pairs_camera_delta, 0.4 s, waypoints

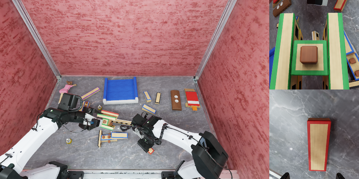R 72 312 817, -1 65 76, 71 -53 46, 56. L -186 158 774, 72 24 65, -23 97 -10, 62. Camera 893, 0 -64 -77

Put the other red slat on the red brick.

R: position x=+4 y=+10 z=+20 rotation rx=+1.2 ry=+0.4 rz=-0.3 grip=+1 | L: position x=+2 y=+0 z=-2 rotation rx=+0.0 ry=+0.8 rz=+0.3 grip=-41
